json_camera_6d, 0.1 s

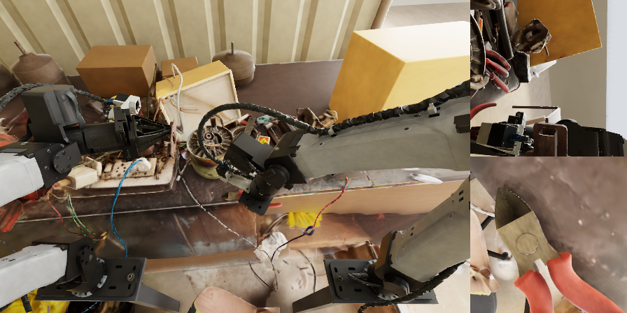R 45 114 574, -17 45 87, 51 -72 47, 13. L -149 -56 470, 92 -17 36, 20 -58 -79, 9. Camera 552, -1 -62 -79
{"right": {"position": [0.045, 0.114, 0.574], "rotation": [-0.845, -0.523, 0.107, 0.506, -0.721, 0.473], "gripper": 0.013}, "left": {"position": [-0.149, -0.056, 0.470], "rotation": [-0.341, -0.799, 0.495, 0.203, -0.577, -0.791], "gripper": 0.009}}

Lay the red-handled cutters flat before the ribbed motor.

{"right": {"position": [0.013, 0.097, 0.591], "rotation": [-0.800, -0.600, 0.009, 0.545, -0.719, 0.432], "gripper": 0.000}, "left": {"position": [-0.149, -0.071, 0.449], "rotation": [-0.348, -0.791, 0.504, 0.122, -0.571, -0.812], "gripper": 0.000}}
